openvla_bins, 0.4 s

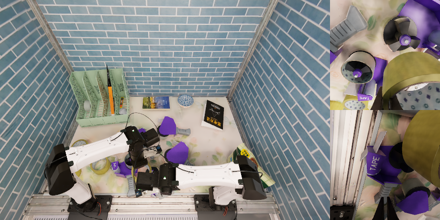R -16 335 694, -9 43 90, -34 -86 38, 5. L -127 264 753, -4 66 75, 39 70 -59, 8. Camera 880, 1 -64 -77

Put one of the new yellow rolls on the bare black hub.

128 128 128 128 128 128 11 128 128 129 128 128 127 1
